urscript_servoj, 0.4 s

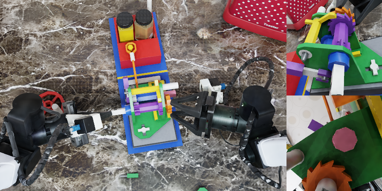R joints 17 93 16 60 -57 96, 251 -77 107, 25 96 -15, -37 -5 -93, 43. L joints -19 73 14 34 46 45, 238 92 110, 35 -89 -28, -89 -22 -41, 0. Camera 1 -2 853, 36 1 -93, 0 -100 -1
servoj([0.3045, 1.6184, 0.2853, 1.0395, -1.0015, 1.6686]) # right
rq_move(138) # right
servoj([-0.3309, 1.2817, 0.2500, 0.5914, 0.8037, 0.7938]) # left
rq_move(255) # left

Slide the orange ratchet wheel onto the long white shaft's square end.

servoj([0.0717, 1.4585, 0.3430, 0.5465, -0.8819, 1.2460]) # right
rq_move(136) # right
servoj([-0.3313, 1.2817, 0.2500, 0.5935, 0.8057, 0.7939]) # left
